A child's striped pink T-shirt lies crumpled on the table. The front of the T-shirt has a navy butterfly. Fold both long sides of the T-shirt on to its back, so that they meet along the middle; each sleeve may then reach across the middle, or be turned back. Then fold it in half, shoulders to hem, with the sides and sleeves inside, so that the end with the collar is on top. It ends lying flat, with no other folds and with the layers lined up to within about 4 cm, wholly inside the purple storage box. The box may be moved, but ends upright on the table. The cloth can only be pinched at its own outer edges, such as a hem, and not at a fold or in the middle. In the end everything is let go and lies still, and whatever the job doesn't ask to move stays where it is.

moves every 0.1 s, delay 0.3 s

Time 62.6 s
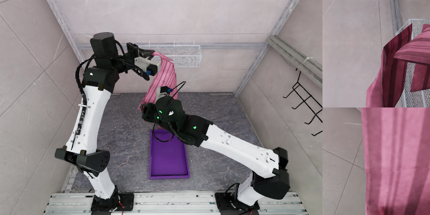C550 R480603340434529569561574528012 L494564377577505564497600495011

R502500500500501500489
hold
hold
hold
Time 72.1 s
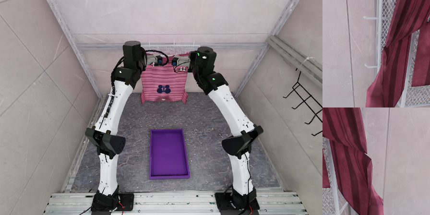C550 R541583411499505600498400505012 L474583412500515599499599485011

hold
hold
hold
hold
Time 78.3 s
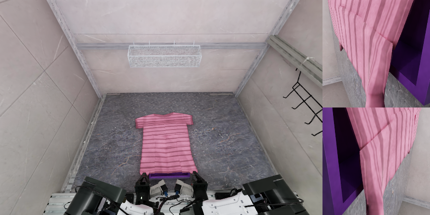C550 R542684293499542591498409542012 L478684292497540591499591460011

R501500501500500500516 L502500499500501499517
L502500500
hold
hold
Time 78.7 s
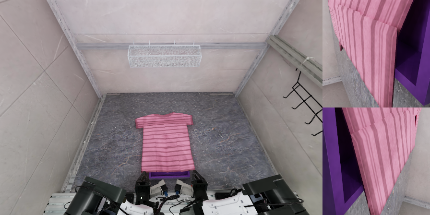C550 R542685293499542591498409542029 L478684292497540591499591460029

hold
R504490495492500501500 L496491495493500499500
R508482490484500501500 L492482489485500499500
R514479490477499501500 L486479490478501498500
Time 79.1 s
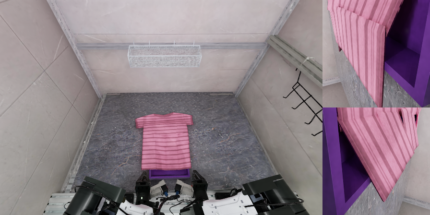C550 R542685293499542591498409542029 L478684292497541591500591459030

R518483493474498499500 L481482492475502501500
R520491501473496497500 L476490500474504503500
R521498507472494497500 L474496506474506503500
R520502509472491499506 L475500510474509501505
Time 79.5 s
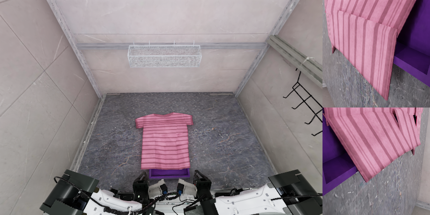C550 R543678291493553584505416554029 L478678290504553585509584447030

R515504508472488501506 L478504509474512501505
R508503506472485504505 L485505507474516499506
R503502506471483506500 L493504505473520496500
R499501505471481509500 L501501505473523492500
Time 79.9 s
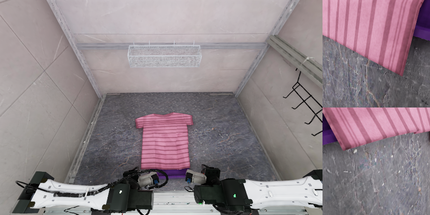C550 R552673296492572569511432573033 L469672295508571570518568429033

R494496505472480512500 L509495506474525486500
R488488506473478516505 L516487510477527481500
R487483508474478519505 L518485513479527478500
R489484509475479520505 L516485515480526477506
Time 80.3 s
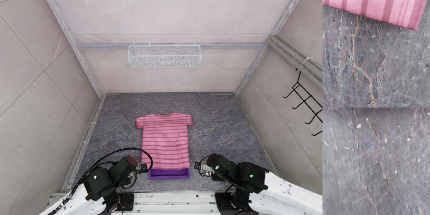C550 R562674302488587547514454588036 L456675298506588547522545413037

R490484509476480521500 L513485516482524476506
R489488516480481523500 L511489524486520474506
R488492524484483524500 L510493531490517474500
R486497532491486525500 L511500537496513474500
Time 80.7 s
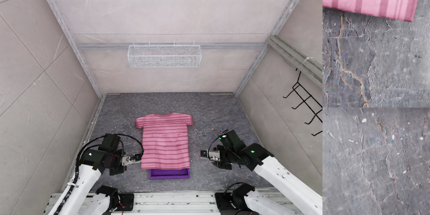C550 R566672307476595521512482598042 L454673303521596519517515403041

R484501537496489524500 L513502542502510475500
R483503540500492524500 L513505545505507476500
R483503546503494524505 L512506549507505477500
R484504549504496523505 L511507553507503478500
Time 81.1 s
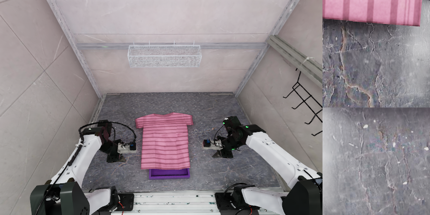C550 R568674315461592499504503600042 L452674312539592499508495400045

R484505551505497523500 L511507553508501478500
R485500540505498519500 L511503542507501481500
R485501540504498520500 L511503541507500481500
R485502541504499520500 L511505542506500480500
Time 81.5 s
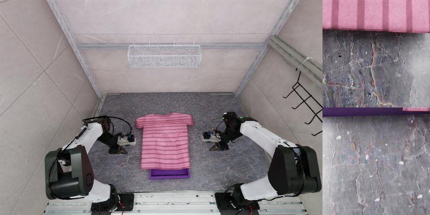C550 R567679327447585495500505600047 L453679324553585496504493400045

R486507548503499522500 L511509548506499478500
R488504535502500518500 L510506536505499481500
R481506532502500519500 L517508533505499481505
R475508529503500520500 L523509532505499480505
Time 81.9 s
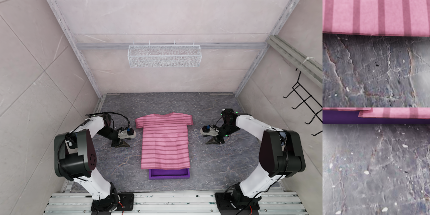C550 R566683339438578496498504600047 L453684336562579497502495400045

R474511531502500520500 L524513533505499480500
R465514525501500519500 L534515527504499481500
R456511520502500517500 L543512522504499483500
R458504515502500515500 L540506518504499485500
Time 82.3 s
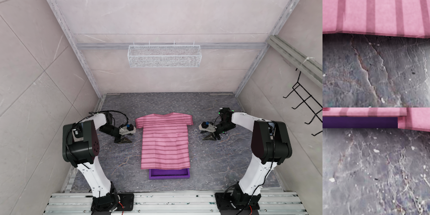C550 R564689347430571497498503600047 L455690345570571498503495400049

R456499510501501514500 L543501513502498486500
R456496505498502512500 L544498509500496487500
R456488502497502511500 L544488506500496488500
R458479501497501510500 L542477506500497489500
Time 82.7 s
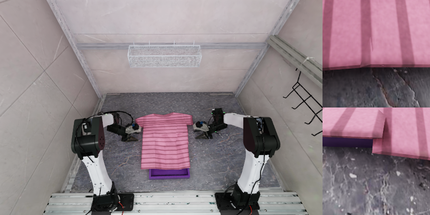C550 R555694353424565497496499600047 L464695350575566499500499400049

R464469502498502509500 L536464508501497490500
R468460502499502509500 L533455509503497490500
R465456503500502509500 L536455508502498490500
R462458503500501508500 L539460506501498490500
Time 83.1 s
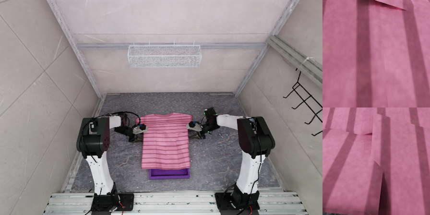C550 R544694352423564496496501600047 L475696350576565498501497400049

R458467503500500508500 L540468506501499490500
R457472505501500507500 L538472506501499491500
R459478506501501507500 L529477507502499491500
R459480508502501506500 L520480507502499491500
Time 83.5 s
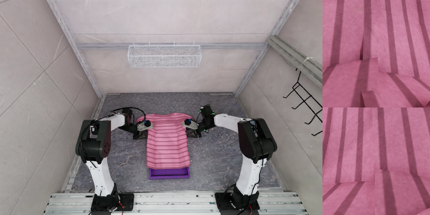C550 R535686352422562497498503600047 L483688350576565500502497400049

R459482509503501506500 L509482508503499491500
R458484509503500506500 L504484507504500492500
R480489510503500507500 L515484506504501492500
R502493511502500506500 L527484506504501492500
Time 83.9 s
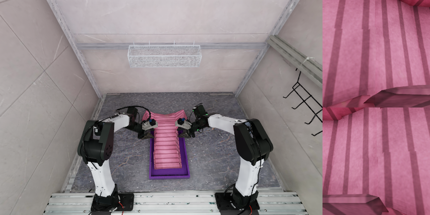C550 R525685351422562496498504600047 L489686350577564499504495400049

R519498510501500506500 L534485506504501492500
R524500508500500506500 L536485505504501492500
R521501501500498506500 L531487506503500493500
R509500495499496506500 L520488507503499493500
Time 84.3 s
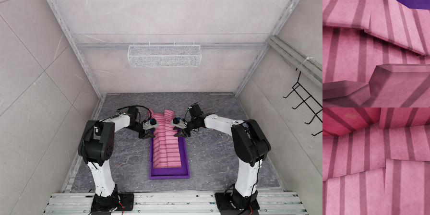C550 R520683352421562498499502600047 L492686351577564500504495400049

R505498493499495507500 L517490506503499494500
R503496494499495507500 L516490505503500494500
R505497494498496507500 L517491504502501494500
R506497494497497507500 L518492502502501494500
